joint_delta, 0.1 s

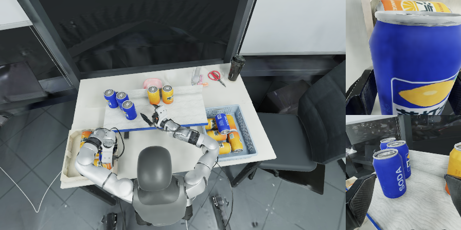R joints -79 -46 62 -7 89 2 -21, 396 42 255, 74 67 -1, 66 -74 -14, 80. L joints -108 79 -110 11 18 -66 -69, 249 287 106, -2 37 -93, -4 93 37, 66. Camera -177 -47 1070, 55 -3 -84, -9 -100 -2

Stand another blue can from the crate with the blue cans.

R593354358420651559565501 L382542462456292511378474
